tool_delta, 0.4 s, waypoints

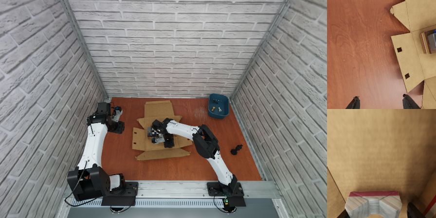R 54 884 409, 17 98 5, -8 -4 100, 63. L -263 699 418, 7 91 41, 98 1 -18, 47. Camera 901, 1 78 63, 100 -1 0

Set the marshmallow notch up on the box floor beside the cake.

R495495464501500500501 L500500500500500500500
